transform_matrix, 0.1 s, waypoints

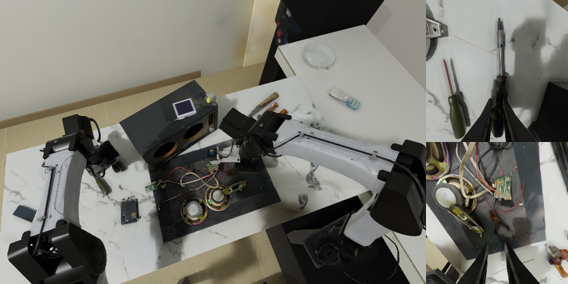R 321 -126 82, 4 12 -99, 91 -41 -1, 29. L 529 268 31, 20 -2 -98, 29 -95 7, 19. Camera 171 40 720, 37 -17 -91, -41 -91 0
right matrix: 0.408 0.912 0.036 0.321 0.905 -0.409 0.116 -0.126 0.120 -0.015 -0.993 0.082; gripper: 0.029
left matrix: 0.935 0.293 0.199 0.529 0.301 -0.953 -0.015 0.268 0.185 0.074 -0.980 0.031; gripper: 0.019

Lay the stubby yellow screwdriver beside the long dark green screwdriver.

right matrix: 0.377 0.926 -0.009 0.307 0.926 -0.377 -0.006 -0.154 -0.009 -0.006 -1.000 0.066; gripper: 0.028
left matrix: 0.933 0.331 0.143 0.518 0.325 -0.944 0.061 0.291 0.155 -0.011 -0.988 0.014; gripper: 0.000
